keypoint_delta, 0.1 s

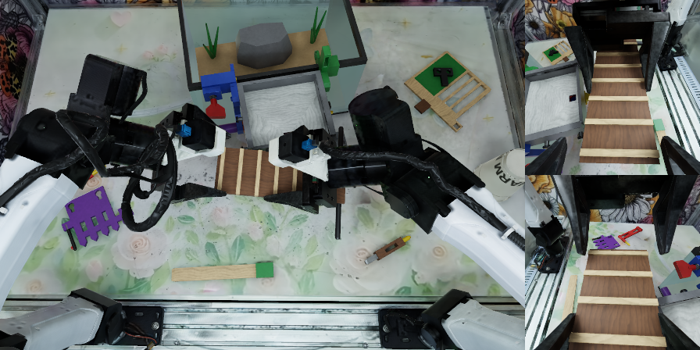R 9 595 220, -90 44 7, 5 -7 100, 72. L -73 574 229, 84 54 0, -6 10 -99, 87. Camera 844, -1 94 34, 100 2 0

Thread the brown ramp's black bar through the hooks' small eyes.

R500500500502497541498503459 L501501499499499492501501501
